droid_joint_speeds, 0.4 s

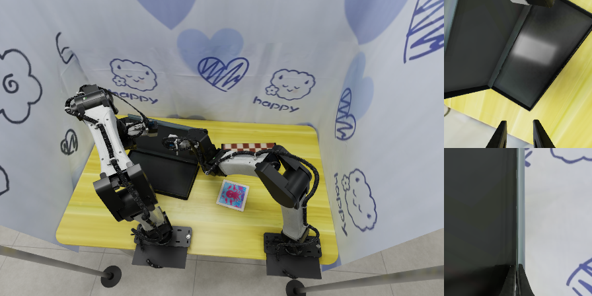R joints 56 110 65 22 28 -65, 368 163 159, 85 40 -33, 39 -8 92, 2. L joints 32 84 89 -87 12 104, 242 344 233, 23 -9 -97, -93 -32 -19, 26. Camera -185 24 889, 55 2 -83, 7 -100 2

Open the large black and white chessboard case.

[-0.28, 0.19, 0.46, -0.67, -0.52, 0.33, 1.00, -0.01, 0.01, 0.01, -0.01, -0.01, -0.01, 0.71]
